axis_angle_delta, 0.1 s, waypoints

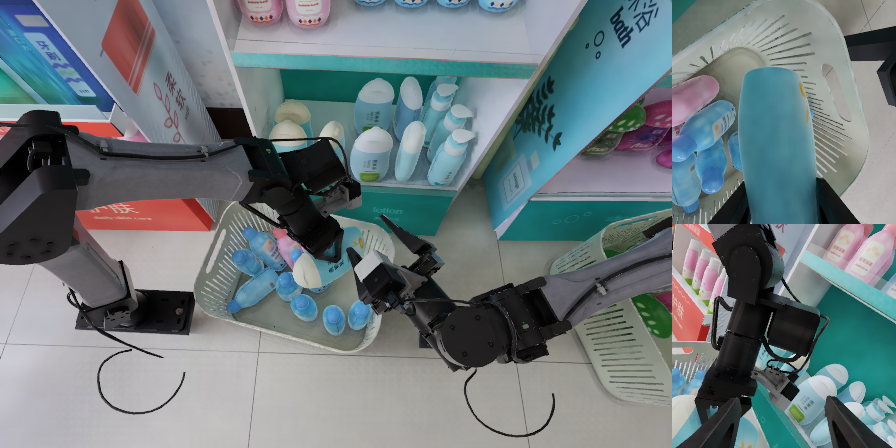R 82 -103 433, 77 63 -6, 57 -65 49, 64. L 119 -38 264, -25 -40 -88, -61 -63 47, 44. Camera -99 -64 905, 39 2 -92, 5 -100 0

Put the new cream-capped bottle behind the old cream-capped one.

right position: 0.2 -0.1 0.2; rotation: -0.35 0.05 -0.94 1.7; gripper: 6.3
left position: 0.9 -0.7 5.5; rotation: -0.31 0.42 0.85 11.1; gripper: 0.0
